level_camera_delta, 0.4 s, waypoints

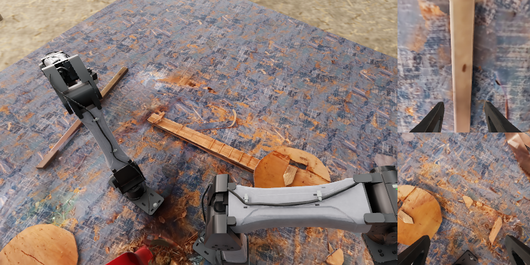R 359 553 134, 43 90 9, 15 2 -99, 92. L -449 801 687, 6 99 15, 93 0 -38, 52. Camera 844, 0 82 57, 100 0 0

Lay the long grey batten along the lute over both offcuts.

R500500500500500500500 L498526500499501502501
